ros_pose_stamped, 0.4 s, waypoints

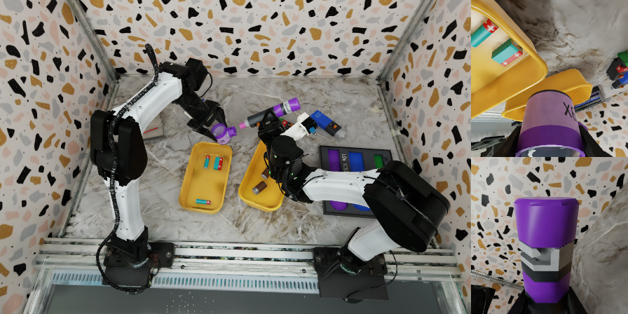R 357 -77 225, 100 9 -3, 1 -46 -89, 35. L 353 82 151, -12 -52 -85, 79 -57 24, 51. Camera -136 0 842, 50 3 -87, 3 -100 -2
right_pose: {position: {x: 0.3572, y: -0.0769, z: 0.2247}, orientation: {x: -0.627, y: 0.348, z: -0.578, w: 0.389}}
right_gripper: {position: 0.0349}
left_pose: {position: {x: 0.3528, y: 0.0823, z: 0.1511}, orientation: {x: 0.869, y: 0.412, z: -0.170, w: 0.216}}
left_gripper: {position: 0.0515}

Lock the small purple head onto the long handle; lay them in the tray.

right_pose: {position: {x: 0.3572, y: -0.0769, z: 0.2246}, orientation: {x: -0.628, y: 0.348, z: -0.578, w: 0.389}}
right_gripper: {position: 0.0214}
left_pose: {position: {x: 0.3500, y: 0.0717, z: 0.1738}, orientation: {x: 0.869, y: 0.396, z: -0.165, w: 0.246}}
left_gripper: {position: 0.0382}
